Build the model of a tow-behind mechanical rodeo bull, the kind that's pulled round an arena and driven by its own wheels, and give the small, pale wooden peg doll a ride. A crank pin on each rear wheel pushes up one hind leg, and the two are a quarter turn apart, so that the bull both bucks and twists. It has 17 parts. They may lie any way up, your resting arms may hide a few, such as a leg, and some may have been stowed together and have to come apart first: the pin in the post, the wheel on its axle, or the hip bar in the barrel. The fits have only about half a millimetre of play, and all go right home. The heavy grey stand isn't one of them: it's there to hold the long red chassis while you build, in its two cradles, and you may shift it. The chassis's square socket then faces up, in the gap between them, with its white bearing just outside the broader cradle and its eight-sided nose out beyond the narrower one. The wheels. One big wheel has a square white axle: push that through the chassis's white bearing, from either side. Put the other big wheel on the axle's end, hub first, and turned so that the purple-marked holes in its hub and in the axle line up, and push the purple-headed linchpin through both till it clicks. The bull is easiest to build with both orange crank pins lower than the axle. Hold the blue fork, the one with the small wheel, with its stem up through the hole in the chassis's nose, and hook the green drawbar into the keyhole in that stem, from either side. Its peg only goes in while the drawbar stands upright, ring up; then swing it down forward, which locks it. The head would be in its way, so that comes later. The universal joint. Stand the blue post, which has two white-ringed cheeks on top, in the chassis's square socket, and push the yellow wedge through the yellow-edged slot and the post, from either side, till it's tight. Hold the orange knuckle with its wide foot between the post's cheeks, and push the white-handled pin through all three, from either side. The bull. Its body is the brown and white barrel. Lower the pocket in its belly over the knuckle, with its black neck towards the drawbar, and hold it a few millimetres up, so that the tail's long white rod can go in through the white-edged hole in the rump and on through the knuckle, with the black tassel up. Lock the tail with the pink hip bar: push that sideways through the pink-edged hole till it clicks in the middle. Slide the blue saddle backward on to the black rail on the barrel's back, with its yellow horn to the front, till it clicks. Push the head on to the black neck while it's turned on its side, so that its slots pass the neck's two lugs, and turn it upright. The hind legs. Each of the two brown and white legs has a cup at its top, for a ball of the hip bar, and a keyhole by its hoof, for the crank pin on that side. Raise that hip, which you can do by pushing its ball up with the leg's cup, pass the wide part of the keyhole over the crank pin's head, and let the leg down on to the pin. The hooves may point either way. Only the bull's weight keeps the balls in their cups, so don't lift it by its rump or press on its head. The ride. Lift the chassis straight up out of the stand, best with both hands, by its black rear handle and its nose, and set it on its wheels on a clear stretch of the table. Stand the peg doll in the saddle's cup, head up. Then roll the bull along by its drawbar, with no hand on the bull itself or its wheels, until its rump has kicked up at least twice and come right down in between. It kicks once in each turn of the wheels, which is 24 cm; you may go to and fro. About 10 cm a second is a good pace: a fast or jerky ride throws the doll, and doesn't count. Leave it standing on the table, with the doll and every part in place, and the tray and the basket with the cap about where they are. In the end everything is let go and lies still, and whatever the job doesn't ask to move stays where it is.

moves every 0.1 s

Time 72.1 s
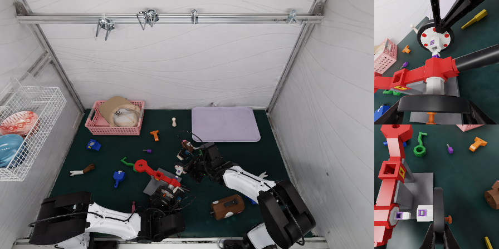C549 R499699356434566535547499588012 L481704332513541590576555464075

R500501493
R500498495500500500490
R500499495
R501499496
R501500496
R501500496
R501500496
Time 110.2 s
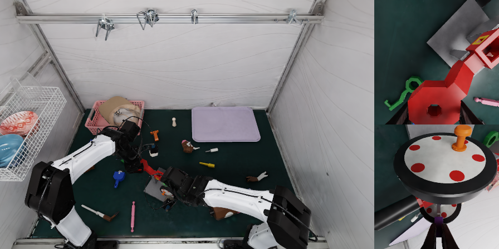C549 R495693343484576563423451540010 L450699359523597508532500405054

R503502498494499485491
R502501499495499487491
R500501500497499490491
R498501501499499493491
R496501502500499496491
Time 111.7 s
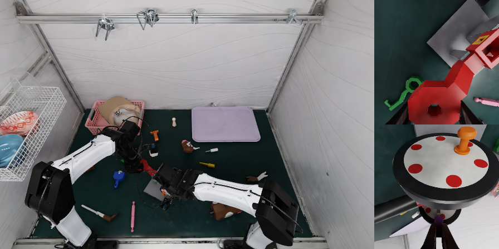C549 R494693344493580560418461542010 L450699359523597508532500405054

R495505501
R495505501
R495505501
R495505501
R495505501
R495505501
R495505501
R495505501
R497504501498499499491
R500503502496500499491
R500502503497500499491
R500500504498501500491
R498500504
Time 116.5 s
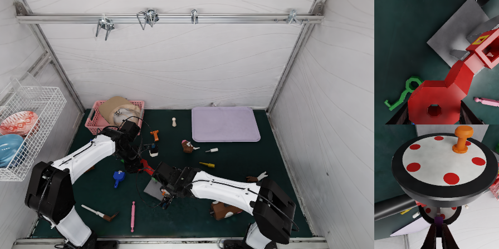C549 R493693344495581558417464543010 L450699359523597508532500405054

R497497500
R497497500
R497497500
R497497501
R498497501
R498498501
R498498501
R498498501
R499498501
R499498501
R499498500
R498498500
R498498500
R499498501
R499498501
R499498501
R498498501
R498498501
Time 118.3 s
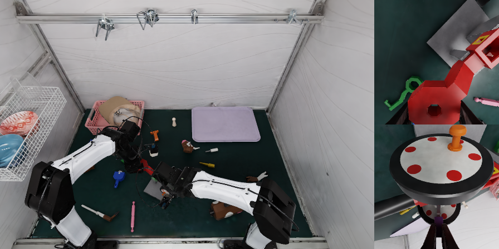C549 R493693344494581558417463543010 L450699359523597508532500405054

R497498502
R496498502
R496499502501500501491
R497501502
R502506500
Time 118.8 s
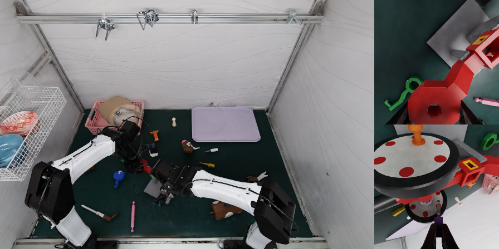C549 R489689346489579561420456542010 L450699359523597508532500405054

R509512497498500495491
R511515495497500494491
R513517495497500493491
R514519494497500492491
R516520493496500491491
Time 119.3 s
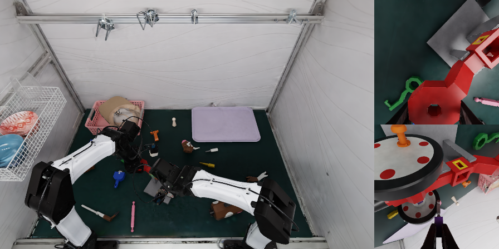C549 R487688347485577562422453541010 L450699359523597508532500405054

R518523491496500489491
R519523491496500489491
R519523492496500489491
R520523492496501489491
R520523492496501489491
R520523492495500489491
R521523492495500489491
R518520493496500489491
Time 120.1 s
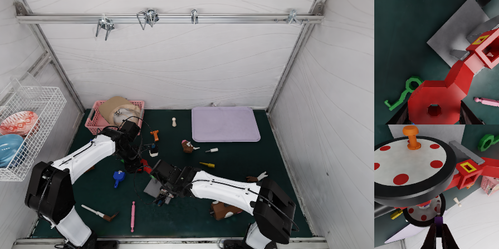C549 R489691346488579560420456542010 L450699359523597508532500405054

R513514494497500492491
R508507497499500495491
R507504498499500496491
R506504498499500496491
R506504498499500497491
R506504498499500497491
R506504498499500497491
R505504498499500497491
R505504498499500497491
R505504498499500497491
R505504498
R505503498
R505504498
R505503498
R504503498
R504503498
R504503498
R504503498
R505503497499500497491
R506502497499500497491
R506501497498500497491
R506500497498500497491
R506499497498500497491
R506498497498500497491
R506497497498500497491
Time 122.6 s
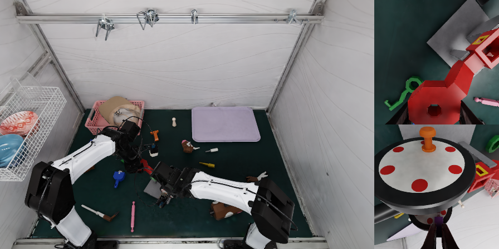C549 R490693345490579560419459542010 L450699359523597508532500405054

R506496497498500497491
R506496497498500497491
R506496497
R507495497
R507494497
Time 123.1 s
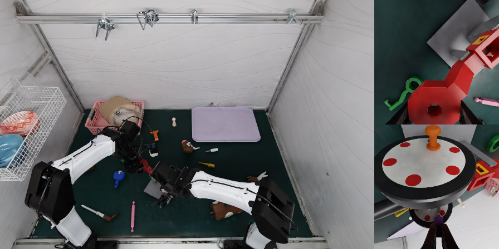C549 R490692345491580560419460542010 L450699359523597508532500405054

R508493496
R509492495
R511491494
R512491493
R510492494
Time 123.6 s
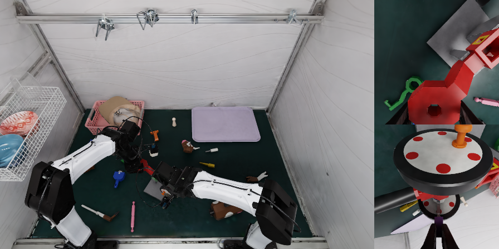C549 R496692343498582557416468544010 L450699359523597508532500405054

R502493497500499504491
R485482506505499513491
R473475512508500518491
R468471515509500521491
R467470516509500521491
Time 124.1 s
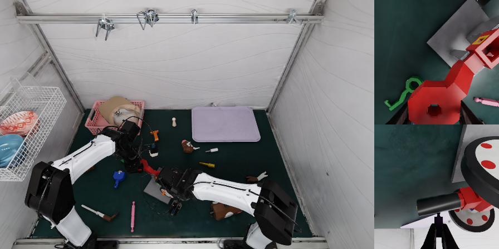C549 R503697339507585552413480545010 L450699359523597508532500405054

R467470516509500521491
R468472515509500520491
R469476514508500518491
R473483513506500515491
R478489510504500512491
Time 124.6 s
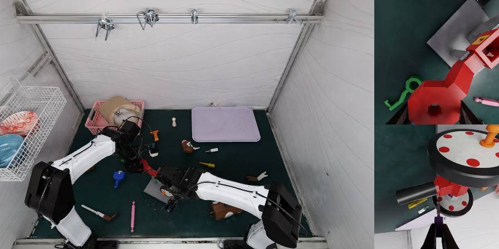C549 R498691341498582557416468543010 L450699359523597508532500405054

R484493507503500508491
R489495505503500506491
R493497504502500504491
R496499502
hold
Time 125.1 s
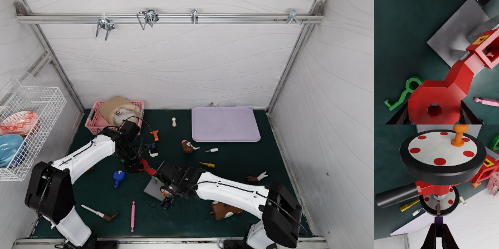C549 R495689343492581559418461542010 L450699359523597508532500405054

hold
R502502499
R502502499
R502502499
R502502499
R502502499
R502502499
R502501499
R502501499
R502502499 L501500501500500500515
R502502499 L501500501500500500515
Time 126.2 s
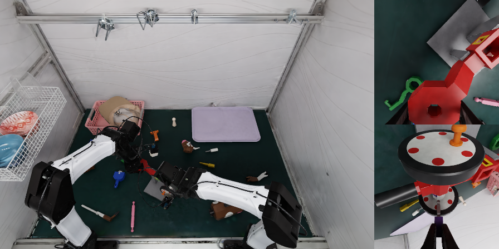C549 R494689343492580559418461542010 L450699359523597508532500405054

R502502499 L501500501500500500514
R502502499 L497500498497498500500
R502501500 L494501496496498501500
L495500495496498501500
R498498502503501506491 L496499494496499500500
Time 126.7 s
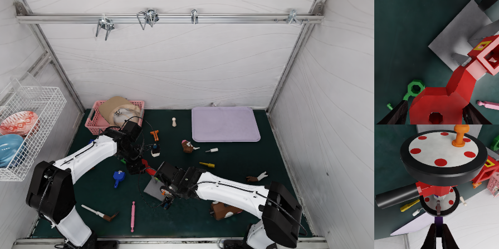C549 R495690343492581559418461542010 L451699360523597510530502405068

R496496505506501512491 L497497496497500498500
R495495505509501517491 L491483489495500499500
R493492506511500521491 L487469482493501501500
R491491504512499524491 L493468490497501500500
R491490504512499525491 L499473499502501498500
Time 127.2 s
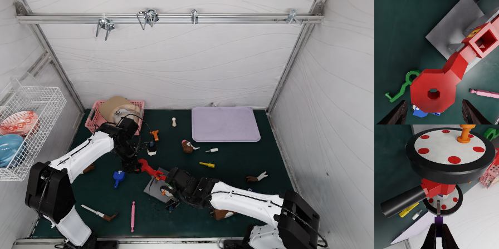C549 R498691342482574565425447539010 L448695358521598505532498405068

R491489504512499525491 L517477496502513493500
R491488504512499525491 L534476492500526489500
R493490504511499522491 L555478495500537484460
R494491503510499519491 L568488495499543482460
R495492504507499514491 L567497489498542482480
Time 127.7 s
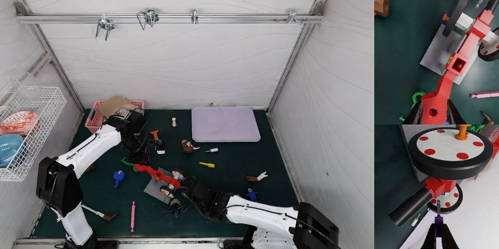C549 R501694340466560572439427532010 L463689359533594497500497400029

R495493503505500510491 L561497485497539483500
R495494503503500506491 L557492483498537482500
R496496502502500503491 L558488483499536481500
R496496502502500503491 L549493485500528484500
R496496502502500503491 L539498488500520488500
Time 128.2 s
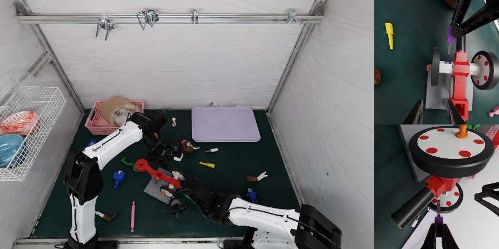C549 R501694340464558573441425531010 L483689356543588480459499409028

R496495502502500503491 L523502493500509493500
R495494503502500503491 L513503500501502496500
R494493503502500503491 L508500500500500497500
R495494503502500503491 L505500496
R496495502 L504500494
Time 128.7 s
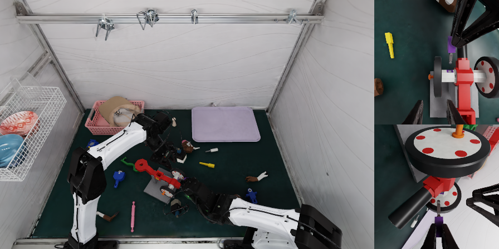C549 R501693340463557574443424530010 L486691356544587479455501411028

R497497502 L504500494
R498499501 L504498495
L504497495
L504498495
L504497495
